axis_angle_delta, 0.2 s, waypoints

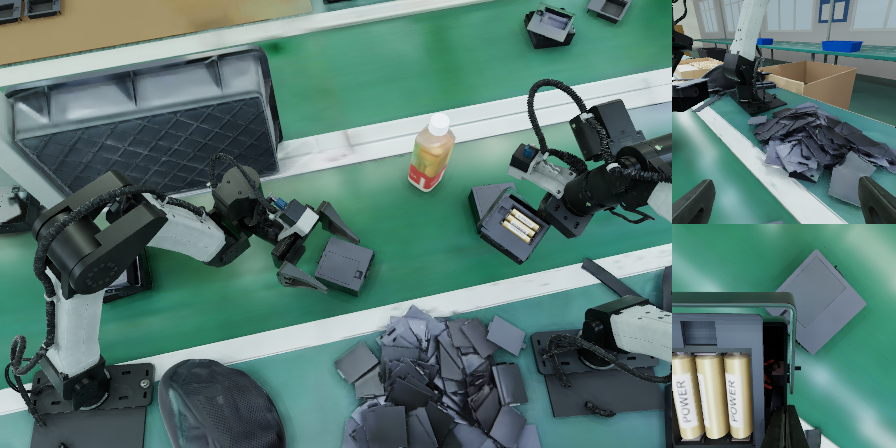R 200 -341 131, 20 22 -96, 74 -68 -1, 2. L 144 0 130, -58 -81 -1, -81 58 1, 93. Camera -148 7 884, 43 -1 -90, -7 -100 -2

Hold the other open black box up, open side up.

right position: -2.5 5.1 1.1; rotation: 0.07 -0.13 -0.99 5.1; gripper: 0.0
left position: -0.7 -1.0 -0.1; rotation: -0.34 -0.15 -0.93 1.0; gripper: 9.4
